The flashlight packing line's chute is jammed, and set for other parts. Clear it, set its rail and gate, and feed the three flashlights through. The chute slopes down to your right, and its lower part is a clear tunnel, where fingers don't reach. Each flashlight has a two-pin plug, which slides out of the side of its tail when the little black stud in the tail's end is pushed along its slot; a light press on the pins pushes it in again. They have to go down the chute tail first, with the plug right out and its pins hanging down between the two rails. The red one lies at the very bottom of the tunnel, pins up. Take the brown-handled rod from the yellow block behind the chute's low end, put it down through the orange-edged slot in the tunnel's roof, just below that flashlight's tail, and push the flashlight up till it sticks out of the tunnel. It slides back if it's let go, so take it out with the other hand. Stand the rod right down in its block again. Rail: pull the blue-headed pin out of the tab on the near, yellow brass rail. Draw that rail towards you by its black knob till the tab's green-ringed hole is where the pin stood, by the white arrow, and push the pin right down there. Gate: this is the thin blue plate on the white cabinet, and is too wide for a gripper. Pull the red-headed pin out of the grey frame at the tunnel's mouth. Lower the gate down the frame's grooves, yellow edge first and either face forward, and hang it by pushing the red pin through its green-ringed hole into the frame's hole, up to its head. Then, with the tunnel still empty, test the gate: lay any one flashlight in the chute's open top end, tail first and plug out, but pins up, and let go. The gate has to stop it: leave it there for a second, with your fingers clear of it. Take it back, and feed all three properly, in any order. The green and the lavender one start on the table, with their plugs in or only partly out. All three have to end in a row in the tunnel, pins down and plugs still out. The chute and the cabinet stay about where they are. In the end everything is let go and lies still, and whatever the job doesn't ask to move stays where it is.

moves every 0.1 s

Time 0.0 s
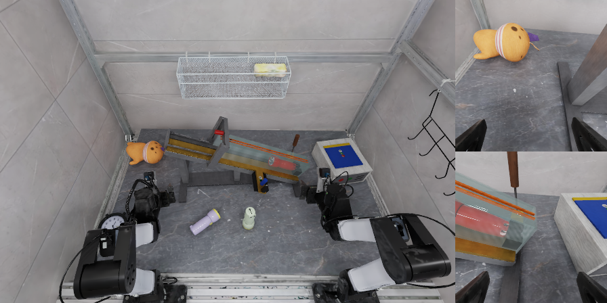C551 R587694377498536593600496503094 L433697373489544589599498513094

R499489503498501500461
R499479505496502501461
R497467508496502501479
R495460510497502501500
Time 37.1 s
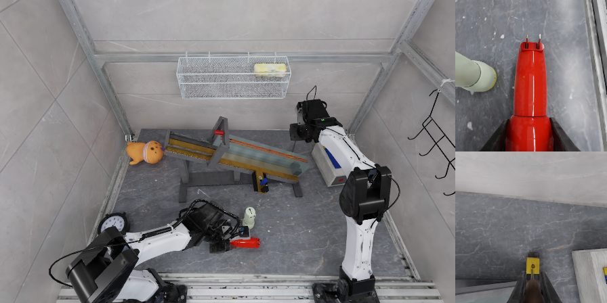C551 R574674423497576564600498507017 L508708322560580507501509400044

R503487505507501501490 L510517506501501494490
R504483504507501501490 L507516505501501495490
R504486501505501500490 L504516503
R504487499504501500490 L504508503
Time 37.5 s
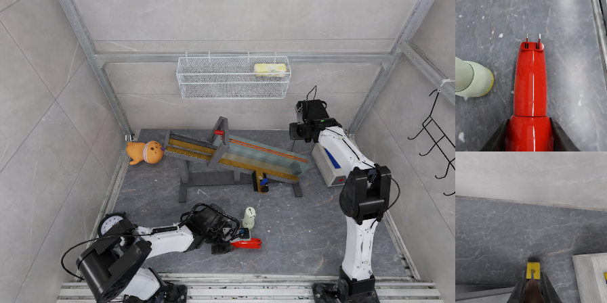C551 R574673424496574567600498507017 L510713323563577509501510401044

R504488498503501500490 L503505503
R505488498503501500490 L501504501499501499514
R504488498503501500490 L500505500499501500508
R504488498503501500490 L500505499498501500507
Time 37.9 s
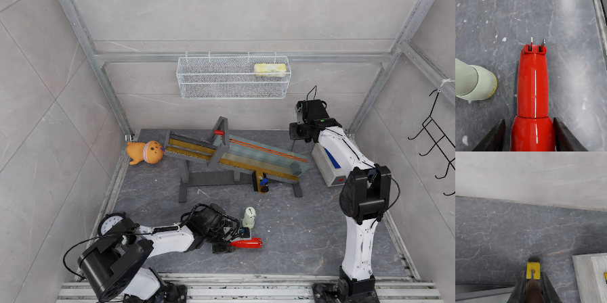C551 R574673424496574567600498507017 L511712324564576510501512401052

R504488498503501500490 L499506498
R504488498503501500490 L498507498
R505488498503501500490 L498507498497501501500
R504489498503501500490 L498507498497501501500
R504490499 L496496498498502502505
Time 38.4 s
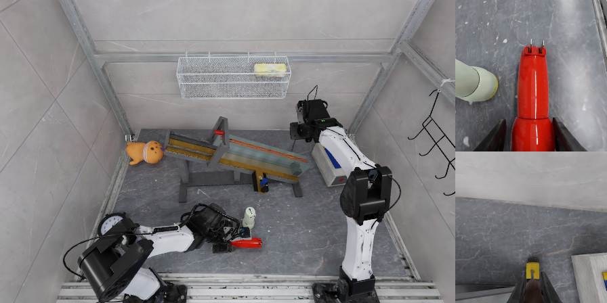C551 R575672424497574567600498507017 L511712324565576510501512401052

R503492499 L494484499499503502505
R502493499 L492474499499502502500
R502494498 L491466499
R502494498 L490464496498502502500
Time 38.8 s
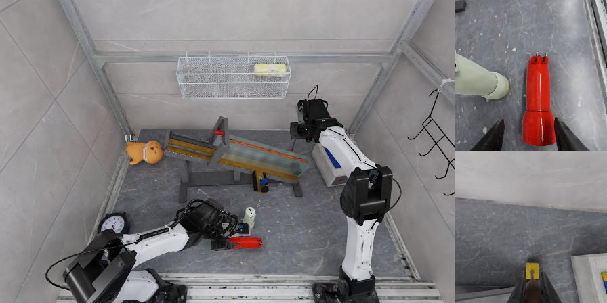C551 R575671424497573568600498507017 L510702325566574512501515401056

R502494498 L488468493496502503500
R502493498 L489476492495502504500
R502493499 L490480492495502504500
R502494499 L491485492495502504500
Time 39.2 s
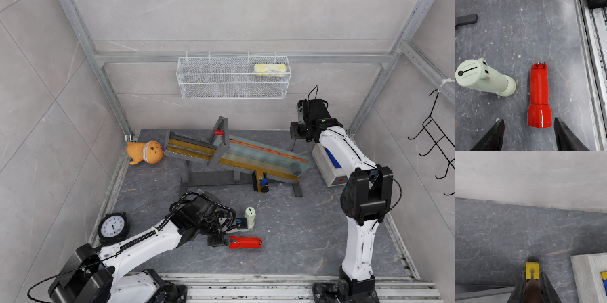C551 R575671424497573568600498507017 L508693324566574512501515401056

R502495499 L493485494495502504500
R502495499 L494485495496502503500
R502495499 L495487496497502502500
R502495499 L495489496497502502500
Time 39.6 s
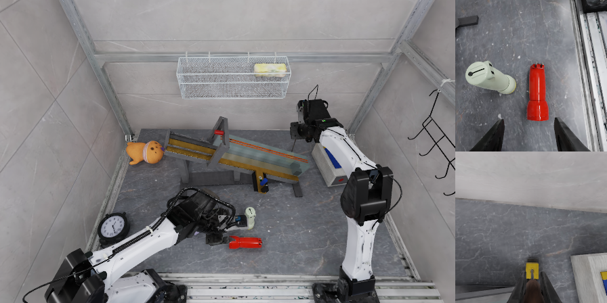C551 R575671424497573568600498507017 L507688323565576510500513401056

R502495499 L496490497497502501500
R502495499 L498492498498502501500
R502495499 L498495498
R502495499 L499497498
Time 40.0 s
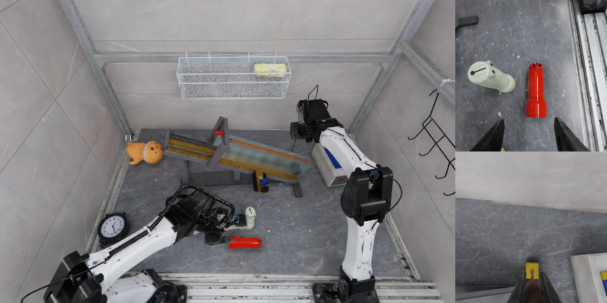C551 R575671424497573568600498507017 L506686323564576510500512401056

R501495499501501501490 L499500500499501501500
R500496499501502502490 L498503501499500501500
R499497499501502502490 L498505502499499502500
R499498500 L498505502
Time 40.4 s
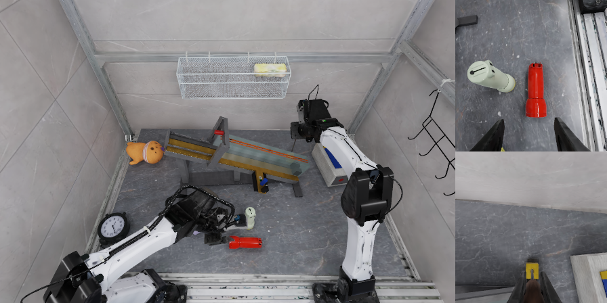C551 R575671424497573568600499506017 L506686323564576509500512401056

R499498500 L498504502
R499498500 L498504502
R499498500 L498505501
R499498500 L498505501
R499498500 L498505502
R499498500 L498505502
R499498500 L498504502
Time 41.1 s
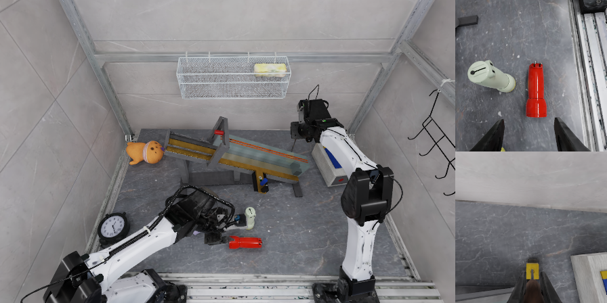C551 R575671424497573568600499505017 L506686323564576510500512401056

R499498499 L498505501
R499498499 L498505501
L498505501
L498505502
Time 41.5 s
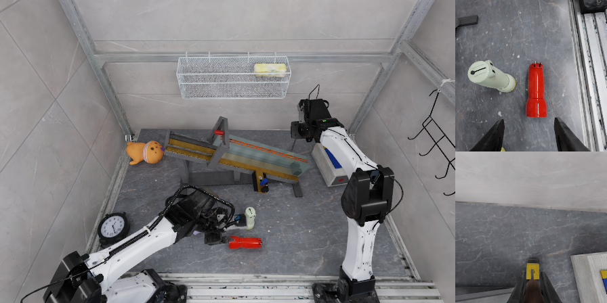C551 R575670424497573569600500505017 L506686323564576510500512401056

L497505502
L498504501
R500504499 L498505501
R501507499 L498504501
R501508500 L498505501
R500508501 L498504501
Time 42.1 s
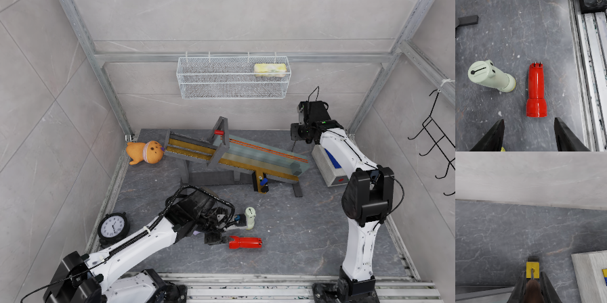C551 R575672423497573568600500505017 L506686323564576510500512401056

R501507502 L498504501
R501508501 L498504501
R501505501 L498504501
R501501501 L498505501
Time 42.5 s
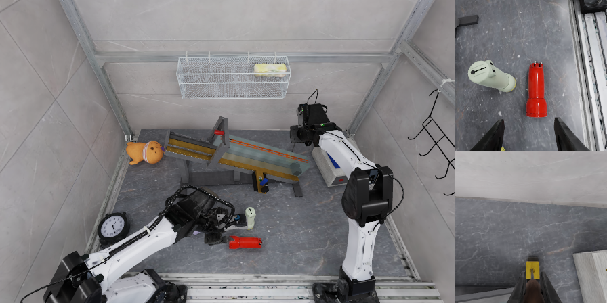C551 R575675423497573568600500505017 L506686323564576510500512401056

R501498502 L498504501
R501498502 L498504501
R501498502 L499503500
R501498501 L499503500
R501498502 L499503500
R501499501 L499503500
R501499501 L499503500
L499503500
L499502500
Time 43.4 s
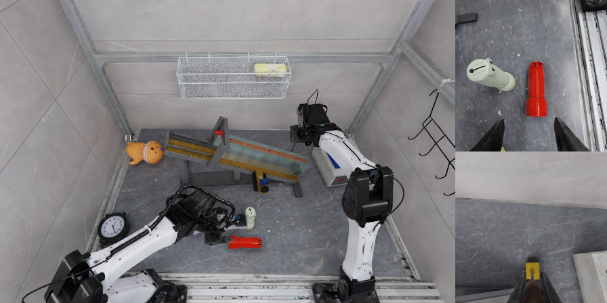C551 R575675423497573568600500505017 L506687323563577510501512401056

hold
hold
hold
R501501501
R501503501
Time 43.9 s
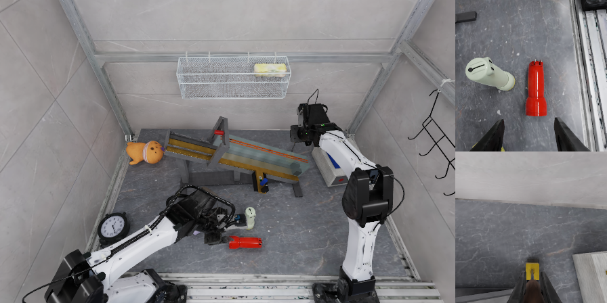C551 R575675424497573569600500504017 L506687323563577509501511401056

R501504501
R501506502
R501507502
R501509502
